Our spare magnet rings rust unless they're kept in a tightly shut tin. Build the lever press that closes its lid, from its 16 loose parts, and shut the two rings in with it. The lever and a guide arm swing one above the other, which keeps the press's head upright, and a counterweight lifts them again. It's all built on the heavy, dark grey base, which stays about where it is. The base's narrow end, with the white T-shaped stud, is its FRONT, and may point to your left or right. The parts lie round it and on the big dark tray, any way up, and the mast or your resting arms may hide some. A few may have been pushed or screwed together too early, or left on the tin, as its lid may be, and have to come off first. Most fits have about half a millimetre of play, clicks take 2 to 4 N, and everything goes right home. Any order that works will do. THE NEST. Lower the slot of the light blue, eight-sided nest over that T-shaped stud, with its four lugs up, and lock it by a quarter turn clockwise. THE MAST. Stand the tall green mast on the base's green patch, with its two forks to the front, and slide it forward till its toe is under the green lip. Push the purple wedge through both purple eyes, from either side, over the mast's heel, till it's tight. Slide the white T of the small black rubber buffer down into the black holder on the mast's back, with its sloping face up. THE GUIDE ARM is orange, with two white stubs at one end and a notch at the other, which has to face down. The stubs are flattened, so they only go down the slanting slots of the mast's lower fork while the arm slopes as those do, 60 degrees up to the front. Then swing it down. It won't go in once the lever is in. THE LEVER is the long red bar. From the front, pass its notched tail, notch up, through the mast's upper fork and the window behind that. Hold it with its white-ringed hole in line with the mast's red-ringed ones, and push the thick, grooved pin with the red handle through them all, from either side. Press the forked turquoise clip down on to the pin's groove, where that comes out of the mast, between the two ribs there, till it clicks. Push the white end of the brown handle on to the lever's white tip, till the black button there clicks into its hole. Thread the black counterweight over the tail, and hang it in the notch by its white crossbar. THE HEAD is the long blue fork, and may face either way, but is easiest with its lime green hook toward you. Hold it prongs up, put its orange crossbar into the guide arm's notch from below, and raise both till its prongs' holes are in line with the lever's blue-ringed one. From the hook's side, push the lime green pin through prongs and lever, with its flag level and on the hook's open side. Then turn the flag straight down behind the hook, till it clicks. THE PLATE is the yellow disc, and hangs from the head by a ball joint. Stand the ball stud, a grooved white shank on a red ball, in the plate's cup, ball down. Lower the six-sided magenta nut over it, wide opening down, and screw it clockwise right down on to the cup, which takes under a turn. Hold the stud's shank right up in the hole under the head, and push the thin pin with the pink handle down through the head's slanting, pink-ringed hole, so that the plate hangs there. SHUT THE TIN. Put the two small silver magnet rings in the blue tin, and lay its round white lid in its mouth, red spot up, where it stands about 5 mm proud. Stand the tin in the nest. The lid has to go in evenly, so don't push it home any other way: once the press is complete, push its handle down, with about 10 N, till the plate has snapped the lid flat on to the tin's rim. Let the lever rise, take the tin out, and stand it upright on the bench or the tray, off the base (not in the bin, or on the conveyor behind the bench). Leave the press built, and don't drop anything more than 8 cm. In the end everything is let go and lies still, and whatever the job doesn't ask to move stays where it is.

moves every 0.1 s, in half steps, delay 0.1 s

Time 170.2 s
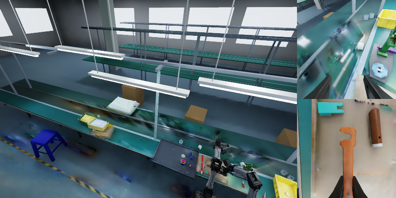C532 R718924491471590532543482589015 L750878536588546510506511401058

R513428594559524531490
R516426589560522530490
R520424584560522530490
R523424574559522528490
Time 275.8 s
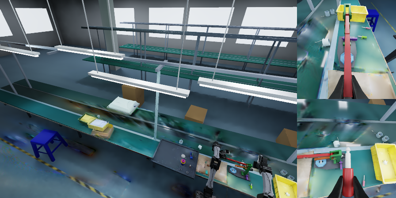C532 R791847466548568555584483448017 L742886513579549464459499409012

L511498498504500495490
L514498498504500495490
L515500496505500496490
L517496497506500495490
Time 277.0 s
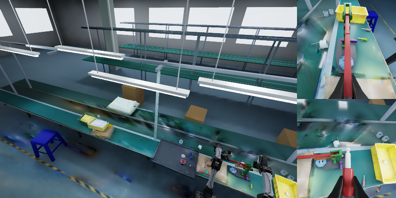C532 R791847466548568555584483448017 L748889510579548462459496409012

L553476482512500494490
L558476478512500494490
L557474480510500493490
L561472478510500493490
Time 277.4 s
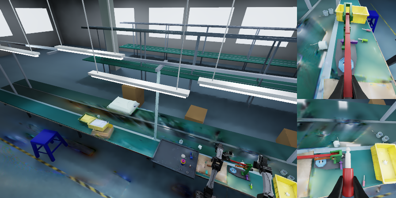C532 R791847466548568555584483448017 L751890508579549462459496409012

L569472474512500491490
L580470469512502491490
L588470465513502490490
L585470469511504488490
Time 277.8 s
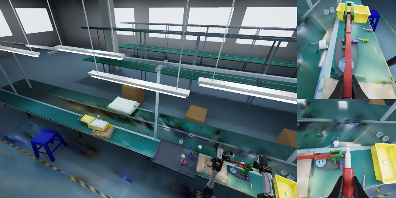C532 R791847466548568555584483448017 L752890508579550464461495408012

L588470465511504488490
L571468475510502487490
L571468475510502487490
L571468475511504486490
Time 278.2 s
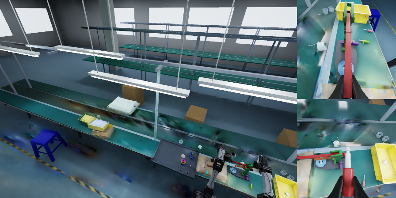C532 R791847466548568555584483448017 L756890506578551464461494408012

L576468471511504486490
L581468468512506484490
L585468466512506484490
L587468463513506485490
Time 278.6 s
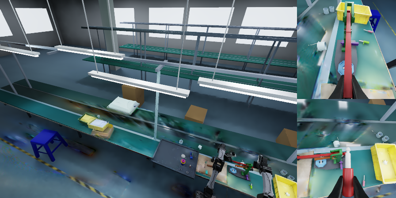C532 R791847466548568555584483448017 L757890506578551464462493408012

L583468465513506485490
L577470467513506485490
L573470469513506485490
L570470469513506485490
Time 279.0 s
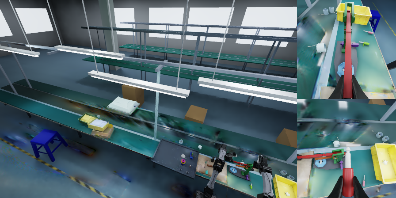C532 R791847466548568555584483448017 L759890505578551463462493408012

L570470469513506485490
L570470469513506485490
L570470469513506485490
L569470471513506485490
L569470471513506485490
L569470471513506485490
L569470471513506485490
L569470471513506485490
L569470471513506485490
L569470471513506485490
L500500500500500500490
hold
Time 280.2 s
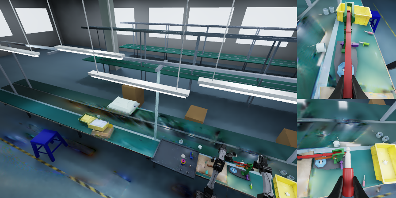C532 R791847466548568555584483448017 L759890505578551463462492408012

L505498496
L519496491
L522494491
L520494493
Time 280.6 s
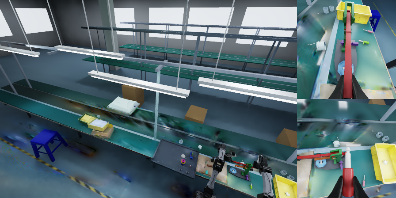C532 R791847466548568555584483448017 L757890506577552464462492408012

L523492492506502495490
L523488492513504492490
L523486489516504492490
L523482485519504491490
L525480483517504490490
L528476486516504492490
L531472485514504491490
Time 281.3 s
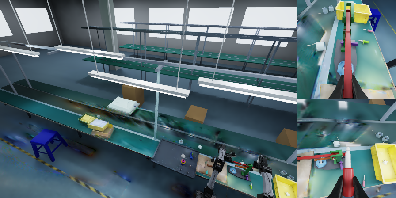C532 R791847466548568555584483448017 L757890505577552464461494408012

L533468485513504492490
L537466483514504491490
L543464482514504491490
L547462480514504491490
L553460479514504491490
L557460477514504491490
L561460475514504491490
L567462473514504488490
L571464471514504488490
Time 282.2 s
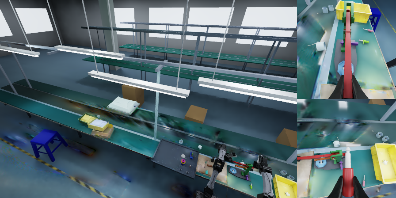C532 R791847466548568555584483448017 L757890505577553464461494408012

L574464470514504488490
L578464468514504488490
L582464466514504488490
L585464466514504488490
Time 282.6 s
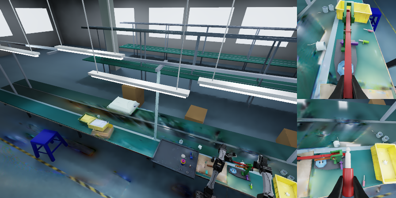C532 R791847466548568555584483448017 L757890504577553464462493408012

L588466465515506486490
L591468465515506486490
L591470465515506486490
L589470467513506485490
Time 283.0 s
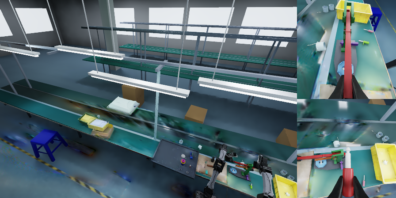C532 R791847466548568555584483448017 L759889504576554465463493408012

L588472468513506485490
L587474467513506485490
L585476469513506485490
L581476471513506485490
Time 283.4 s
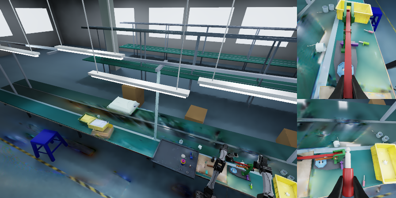C532 R791847466548568555584483448017 L760888503576555465463493407012

L581478471513506485490
L579478471513506485490
L579478471515506483490
L579478471515506483490
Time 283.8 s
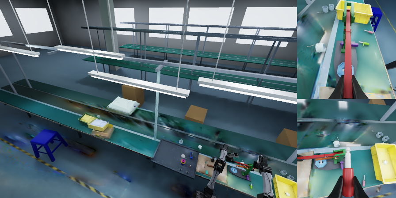C532 R791847466548568555584483448017 L761888503576555465463493407012

L577478473515506483490
L576478471513506485490
L575478473513506485490
L575478473513506485490
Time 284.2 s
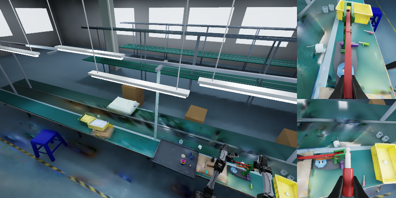C532 R791847466548568555584483448017 L761888502576555465463493407012

L575478473513506485490
L575478473513506485490
L575478473515506483490
L575478473515506483490
L573478475513506485490
L573478475513506485490
L573478475515506483490
L573478475515506483490
L500500500500500500490
hold
L505500496
L519496491
L532492487
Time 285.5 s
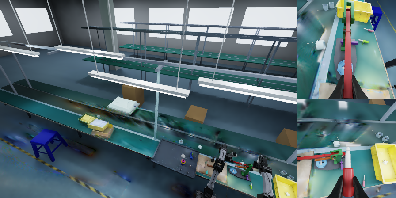C532 R791847466548568555584483448017 L758889504575556465464492407012

L530494487
L530494487
L542484486506508489505
L553474485507514483500
L555470483510514483500
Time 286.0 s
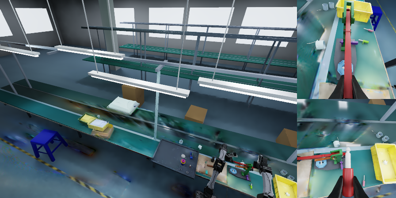C532 R791847466548568555584483448017 L758889504575556465463492407012

L556470482513512480500
L555470476511508478500
L556470474512506477500
L555468473512506477500
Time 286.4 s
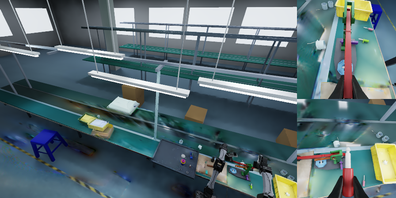C532 R791847466548568555584483448017 L758889504574557465462493408012

L555466473514504478500
L551460471513504480500
L549458467513502480500
L545456463510502483500
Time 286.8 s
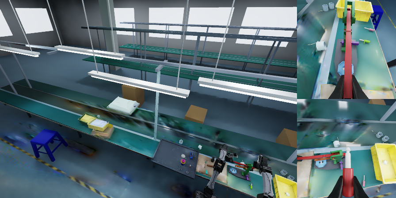C532 R791847466548568555584483448017 L759890504576555466463495407012

L542454456508500486500
L540456462507504488500
L541458468506506489500
L545460473506510489500
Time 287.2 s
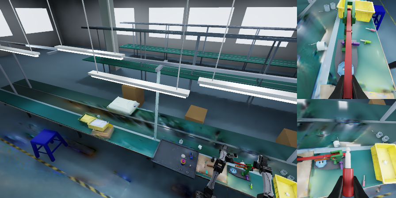C532 R791847466548568555584483448017 L759890503577556468465496407012

L547460477507512488500
L551462481509514484500
L556468482511516481500
L546470484511514481500
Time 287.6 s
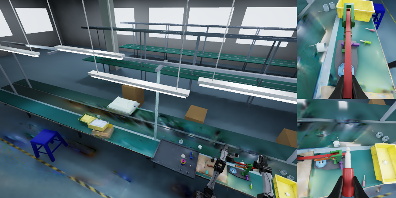C532 R791847466548568555584483448017 L762888501576557468462497407012

L529474494510508483500
L517478497509502484500
L516480492508502486500
L511480486506500489500
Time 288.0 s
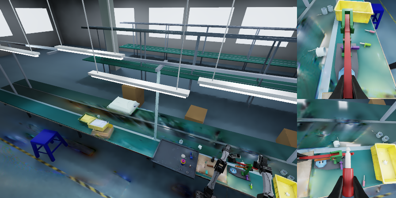C532 R791847466548568555584483448017 L765888500576556467461499408012

L511470488507500488500
L510462490507500488500
L509460492507502488500
L509460492508502489500
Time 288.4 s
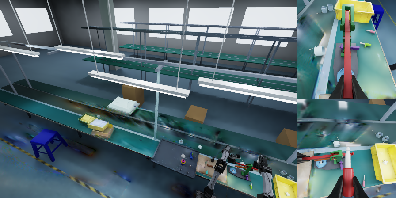C532 R791847466548568555584483448017 L766890500576556467462497408012

L509460492508502489500
L507460490508502489500
L507460490508502489500
L506460492508502489500
L508462493508502489500
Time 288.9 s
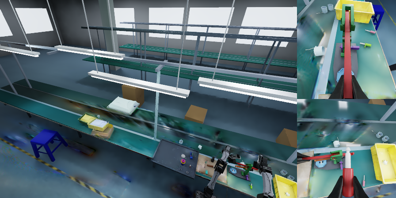C532 R791847466548568555584483448017 L766890499576556467462497407012

L508464493507504488500
L506470495506504489500
L500490500501502496500
L497510500
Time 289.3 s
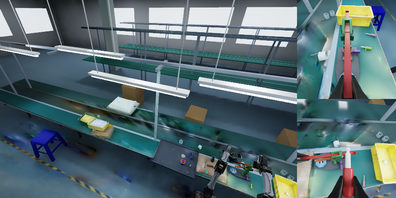C532 R791847466548568555584483448017 L767884498579553469462504408012

L496514502
L496514502
L497514500
L497514500
L497512500
L497512500
L497512500
L498512499
R496490509503496500490 L513512500497500498500
R493480520507494498490 L527512497495500496500
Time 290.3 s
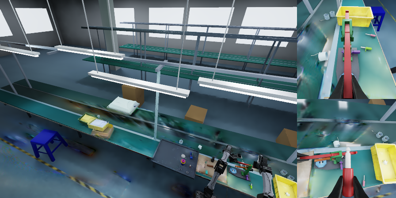C532 R791847466548568555584483448017 L767884498579553469461503408012

R487496520510492497490 L522512497494498498500
R487518520511490496490 L516512495494498501500
R484552511508490496490 L520508500500502500500
R482572504507488498490 L526506502504504498500
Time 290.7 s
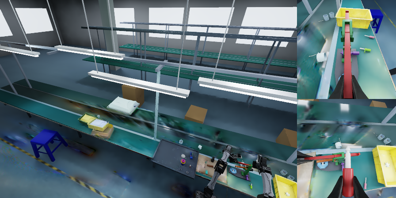C532 R789848468546567558585484450017 L768885498579551467461500408012

R484562505508488496490 L529504504507506498500
R485560507509488494490 L523502499507504500500
R485560507509490494490 L517500497509500502500
R483568503509488494490 L515500493506498502500
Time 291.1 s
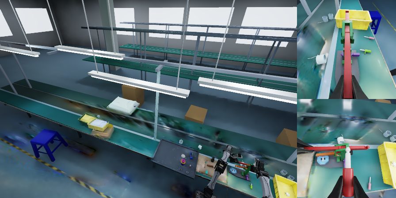C532 R786862466544567560587484454017 L770885499579549464459500409012

R483570503508488496490 L514502495506498502500
R485566504508490496490 L514502495506498502500
R490554507508490496490 L514502495508498503500
R493546512508490496490 L514500495508498503500
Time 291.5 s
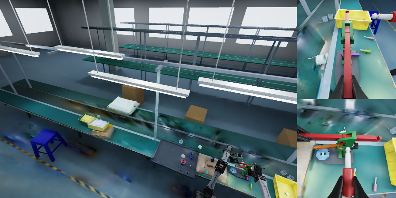C532 R783875463541568561589484457017 L771885498579549464459500409012

R497536515506492495490 L514500495508498503500
R498530516506494495490 L512502497506498502500
R499520514506494495490 L511502496506498502500
R501516516505496496490 L504502501506498502500
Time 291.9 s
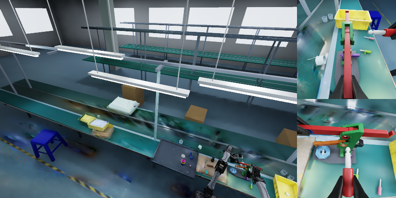C532 R782882464540567562590484460017 L772885498579550465459500409012

R505512516505496496490
R505514516 L496500505
R505520516 L495500504
R507524518498496499490 L495500504
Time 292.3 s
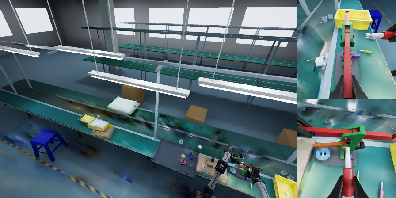C532 R783883466540565565590484460017 L773885497579550465459501409012

R509524519 L495500504
R507524518 L495500504
R505518514 L496500505
R504514508 L496498505
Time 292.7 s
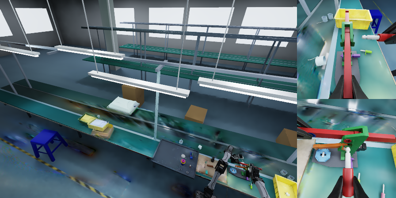C532 R783884468539565565591484461017 L773886497579551465459501409012

R502514507 L496492505
R502516504 L495490504
R502516504 L495490504
R502514504 L495490504
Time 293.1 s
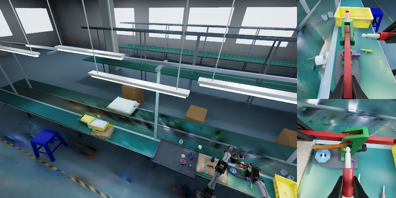C532 R783885468539565565591484461017 L773887497578552466459502409012

R502510501 L496490502
R502504501 L497490500
L498490499
L498490499
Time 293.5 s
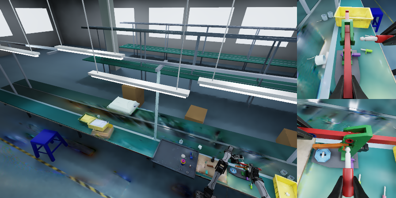C532 R783886469539566565591484462017 L773887497578552466459502409012

L500490500
L500490500
L500490500
L500490500
L500492500
L500492500
L500492500
L503492500
L503494500
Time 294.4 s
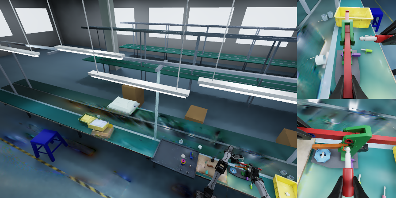C532 R783886469539565565591484462017 L773886497578552466459502409012

hold
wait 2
L499496502
L495494506498498499500
L495496506
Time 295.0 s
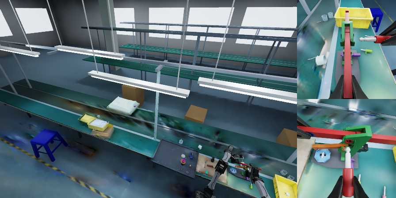C532 R783886469539565565591484462017 L773886497579552466459502409012

L494498508499498502500
L492498507
L491498506
L490504507
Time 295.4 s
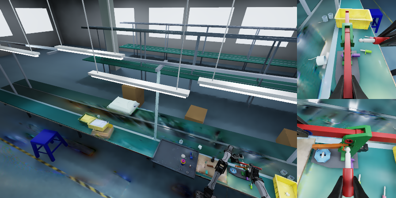C532 R783886469539565565591484462017 L772884497579551466459502409012

L488506509
L488506509
L488506509
L488506509
